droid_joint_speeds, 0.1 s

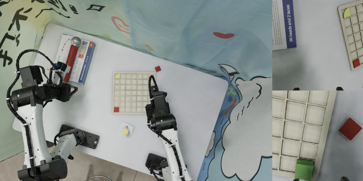R joints 29 88 57 -47 1 0, 263 -83 70, 18 10 -98, 49 -87 1, 43. L joints 33 76 67 -76 26 29, 230 293 172, 31 -33 -89, 0 -94 34, 39. Camera 272 18 1034, 4 1 -100, 31 -95 0

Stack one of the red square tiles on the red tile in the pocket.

[-0.33, 0.30, 0.27, -0.03, -0.14, -0.98, 0.53, 0.00, 0.00, 0.00, 0.00, 0.00, 0.00, 0.58]
